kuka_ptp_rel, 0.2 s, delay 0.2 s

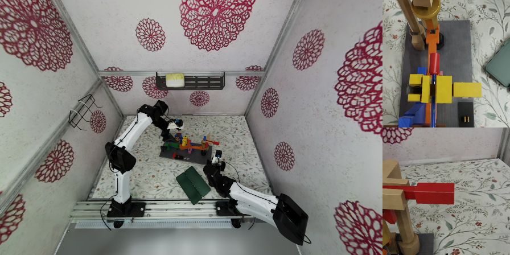R joints 50 53 16 11 61 24, 262 -216 169, 96 -21 -20, -22 -98 0, 0. L joints -25 121 130 -83 38 71, 356 20 242, -9 -65 -76, -98 19 -5, 86. Camera -118 -61 887, 64 -1 -77, -1 -100 0

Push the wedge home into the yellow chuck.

R: PTP_REL {A1 -0.10, A2 -0.14, A3 -0.01, A4 -0.07, A5 -0.07, A6 -0.07}
L: PTP_REL {A1 0.06, A2 -0.02, A3 0.02, A4 -0.03, A5 0.02, A6 0.04}
L: GRIP(86.1)
